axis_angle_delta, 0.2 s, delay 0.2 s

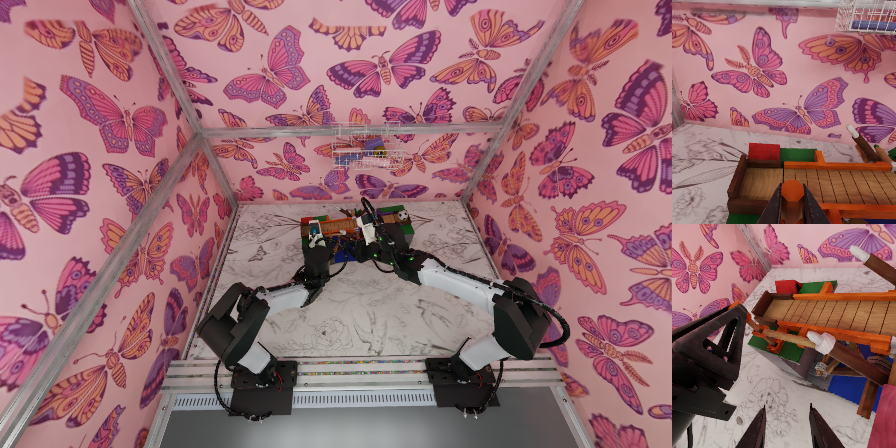R 346 26 211, 57 70 -43, 54 -71 -44, 29. L 398 141 221, 99 10 -5, 10 -99 4, 13. Camera -121 73 886, 64 0 -77, -2 -100 -1

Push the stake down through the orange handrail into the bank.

right position: 0.0 0.0 0.0; rotation: 0.62 -0.78 0.10 0.1; gripper: 3.1
left position: 0.0 -0.1 -1.1; rotation: -0.76 -0.64 -0.15 0.5; gripper: 0.0
